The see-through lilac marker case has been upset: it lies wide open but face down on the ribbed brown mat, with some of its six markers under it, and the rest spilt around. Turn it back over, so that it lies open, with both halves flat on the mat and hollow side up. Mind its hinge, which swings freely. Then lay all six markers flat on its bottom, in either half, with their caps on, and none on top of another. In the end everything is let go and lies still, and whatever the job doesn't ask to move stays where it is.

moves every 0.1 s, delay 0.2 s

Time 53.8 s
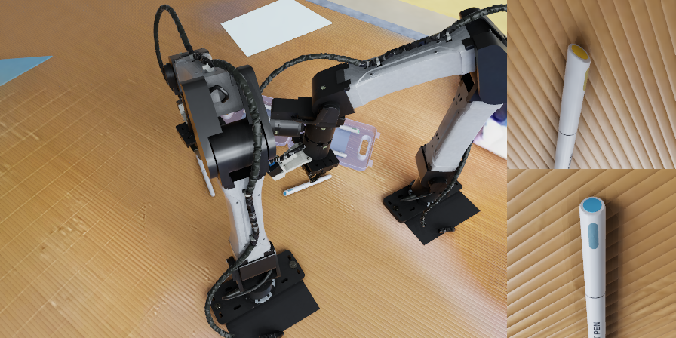C555 R536666361501600501462499592037 L474665374502600497585500552036

R498503498 L497503497501509500500
R498502498 L497504497501509500500
R498502498 L497505497501509500500
R498502499 L498505497501508500500
R498502499 L498502498501505500500
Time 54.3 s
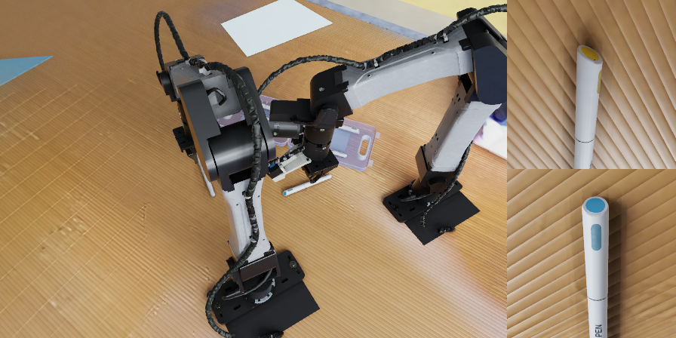C555 R536667360502600501461500592037 L473667372502600498590499543036

R498502499 L499499500501503500500
R498502499 L499498500
R498502499 L500498500
R498502499 L500498500
R498501499 L500498499
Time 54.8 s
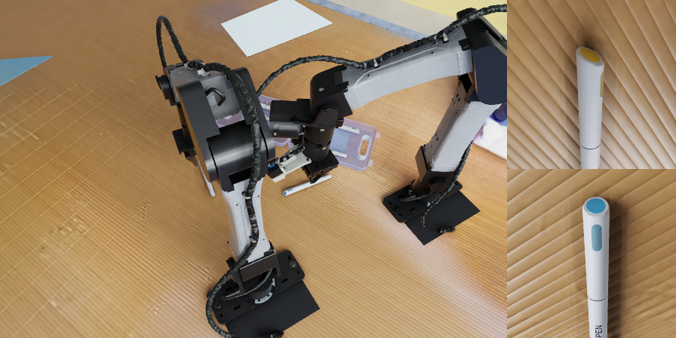C555 R536667360502600501461500592037 L472669372502600498592499538036

L500498499
L500498499
L500498499
L500498499
L500498499
L501498499
L501498499
hold
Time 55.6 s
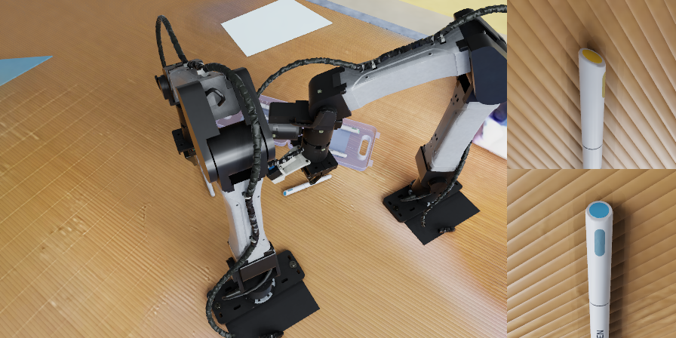C555 R535668360503600501460500592037 L472668372502600498593499538036

hold
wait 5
R497506501500499500500 L502507496
R495515502 L502515494
R495522502 L502522496
R497525501500499501500 L499522501
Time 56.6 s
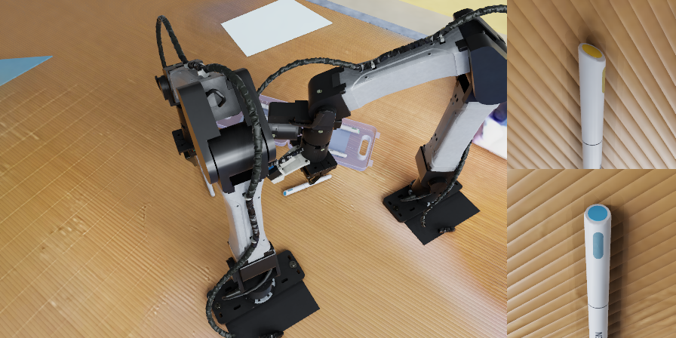C555 R534669360502600501460500592037 L473670370502600497593499538036

R501525501 L497520506503500501500
R502521501 L496518507503500501500
R501519501 L497519507
R502518501 L497520506
R504519501 L498522505
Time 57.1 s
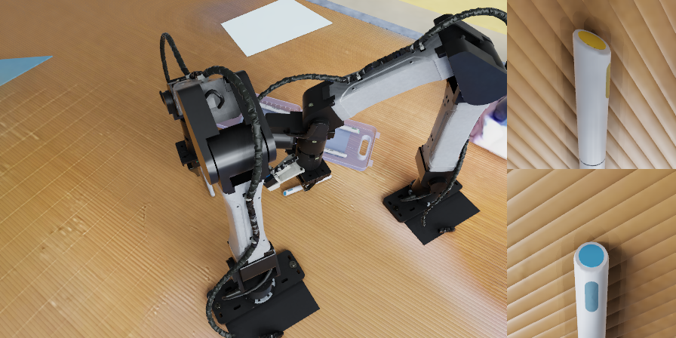C555 R533676360501600501459499591037 L473675368502600498592499538036

R505518501 L499521504
R505517501 L499520504
R505516501 L498519504
R506516501 L498516504
R506514501 L499515502
